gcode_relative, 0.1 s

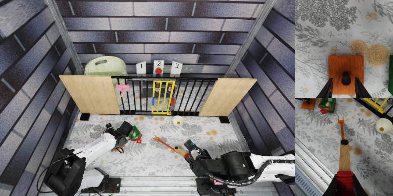R 87 -133 189, 50 39 -77, 66 -75 5, 23. L 220 250 38, 32 25 -91, 56 -83 -2, 36. Camera -128 70 886, 64 -1 -77, 0 -100 1

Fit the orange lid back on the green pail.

T1 G91 G1 X0.0 Y0.0 Z0.0 A0.0 B0.0 C0.0 S0.0
T2 G91 G1 X0.2 Y0.6 Z-2.8
